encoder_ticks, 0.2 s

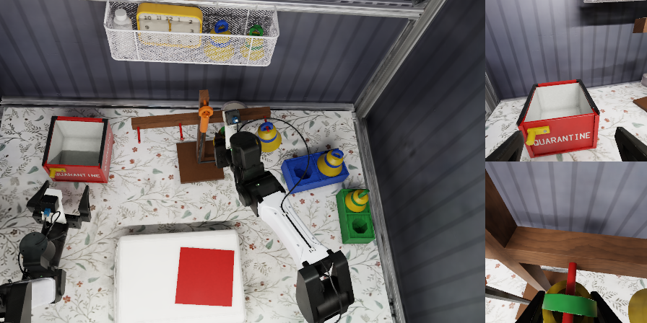R joints 22 109 88 -7 8 4, 536 -108 219, 85 20 -48, 23 -97 1, 45. L joints 2 97 22 75 10 6, 415 289 159, 99 -14 0, -13 -99 -7, 92. Camera 2 -2 1205, 42 -13 -90, -6 -99 12
2297,3293,3047,1968,2140,2089,45,2068,3153,2297,2899,2164,2112,92

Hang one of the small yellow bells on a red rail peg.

2295,3294,3056,1956,2133,2087,67,2068,3153,2297,2899,2164,2112,92
